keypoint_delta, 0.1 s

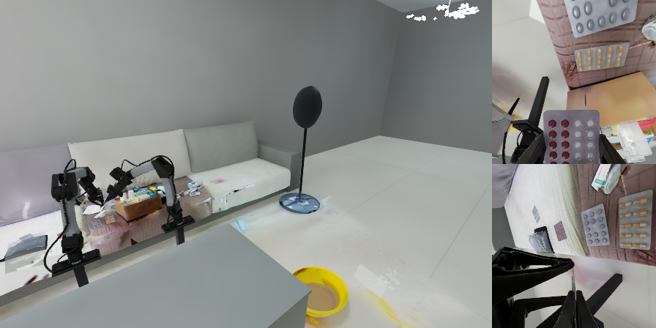R -911 719 1341, -70 68 -21, 63 73 29, 4. L -937 732 1323, 33 93 16, -45 1 89, 52. Camera 898, 0 33 94, 100 0 0

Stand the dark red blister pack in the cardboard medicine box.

R499498500502503502497496500 L500500500502500496498500504
